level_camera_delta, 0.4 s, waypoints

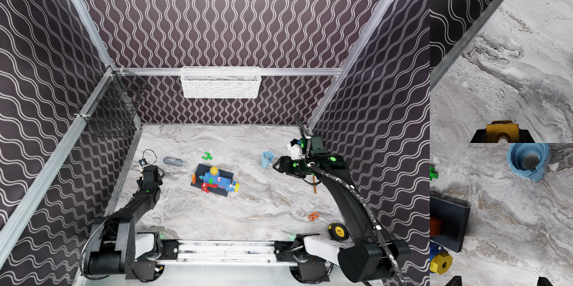R 279 670 385, -32 85 42, 92 38 -7, 55. L -338 804 417, -46 59 67, 86 10 50, 24. Camera 890, 0 79 62, 100 0 0

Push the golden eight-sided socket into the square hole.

R500500500500500500501 L520503488460526504476
